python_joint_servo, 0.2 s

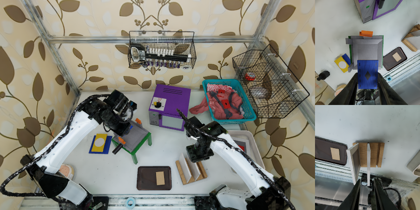R joints 30 71 66 -84 -2 15, 162 -206 160, -1 5 -100, 26 -96 -5, 27. L joints -35 90 100 -84 1 2, 267 120 251, 23 -17 -96, -60 -80 0, 39. Camera -123 -40 907, 63 1 -78, 0 -100 -1
right.servo_j([0.522, 1.247, 1.152, -1.464, -0.041, 0.269])
right.gripper.move(0.027)
left.servo_j([-0.608, 1.568, 1.744, -1.471, 0.017, 0.030])
left.gripper.move(0.039)

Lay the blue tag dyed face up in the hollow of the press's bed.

right.gripper.move(0.026)
left.servo_j([-0.608, 1.576, 1.687, -1.379, 0.013, 0.029])
left.gripper.move(0.026)
